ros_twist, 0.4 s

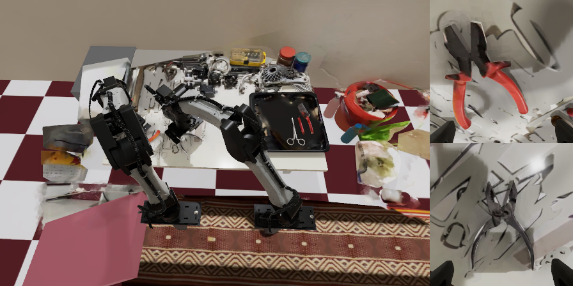R 296 173 49, 4 6 -100, 76 -65 -1, 94. L 309 372 68, 13 8 -99, 56 81 14, 94. Camera -165 26 846, 47 3 -88, 4 -100 -2

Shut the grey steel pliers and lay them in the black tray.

right_twist: {linear: {x: 0.000, y: 0.000, z: 0.000}, angular: {x: 0.00, y: 0.00, z: 0.00}}
right_gripper: {position: 0.094}
left_twist: {linear: {x: 0.000, y: -0.001, z: 0.000}, angular: {x: 0.01, y: 0.00, z: 0.00}}
left_gripper: {position: 0.094}
